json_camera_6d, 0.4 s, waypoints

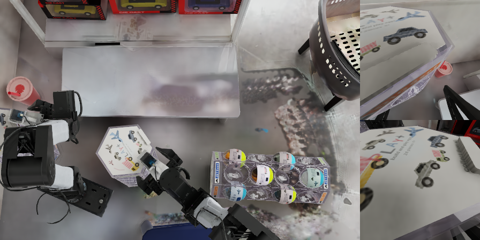R -94 125 1229, -63 -43 64, 67 -72 17, 93. L -461 13 1255, -84 -2 54, 17 -96 23, 94. Camera 1544, 0 -23 -97
{"right": {"position": [-0.094, 0.125, 1.229], "rotation": [-0.390, -0.541, -0.745, 0.672, -0.721, 0.171], "gripper": 0.093}, "left": {"position": [-0.461, 0.013, 1.255], "rotation": [-0.514, -0.283, -0.809, 0.166, -0.959, 0.230], "gripper": 0.094}}

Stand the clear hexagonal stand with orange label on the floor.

{"right": {"position": [-0.046, 0.152, 1.179], "rotation": [-0.397, -0.546, -0.738, 0.672, -0.720, 0.171], "gripper": 0.095}, "left": {"position": [-0.418, 0.014, 1.231], "rotation": [-0.522, -0.290, -0.802, 0.161, -0.957, 0.241], "gripper": 0.094}}
